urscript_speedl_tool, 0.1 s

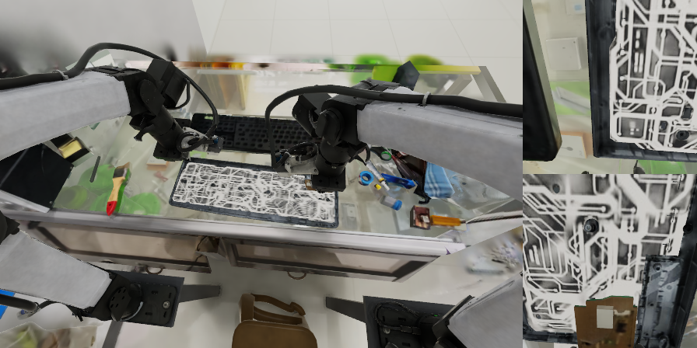R 118 477 217, 0 100 0, 14 0 99, 27. L -217 472 310, 2 99 13, -13 14 -98, 21. Camera 550, -4 89 46, 100 5 0

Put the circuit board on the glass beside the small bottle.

speedl(in_tool([-0.147, -0.048, -0.004, 0.02, -0.01, 0.01]), a=5) # right
rq_move(211) # right
speedl(in_tool([0.000, 0.000, 0.000, 0.00, 0.00, 0.00]), a=5) # left
rq_move(198) # left
